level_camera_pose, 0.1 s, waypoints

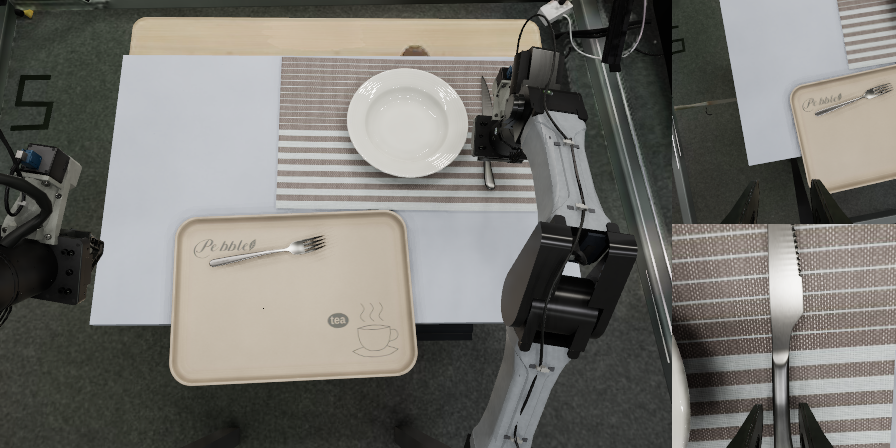R 284 809 388, 2 97 25, 100 0 -7, 26. L -276 564 144, 8 90 44, 99 -1 -17, 37. Camera 832, 2 96 29, 100 -2 0
R571702347502597525600500493026 L431641286508590544599499483037

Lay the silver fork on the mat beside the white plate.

R571685343502597526600500493026 L446654290527589536581499442036
